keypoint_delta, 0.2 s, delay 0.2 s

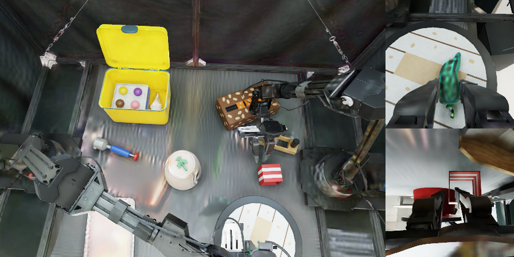R 220 819 222, 5 55 -83, 100 0 6, 16. L 151 731 -55, 65 76 -3, -4 -1 -100, 26. Camera 871, 0 93 37, 100 0 0

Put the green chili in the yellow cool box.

R501497503492503501501503501 L502511500498504510497503493
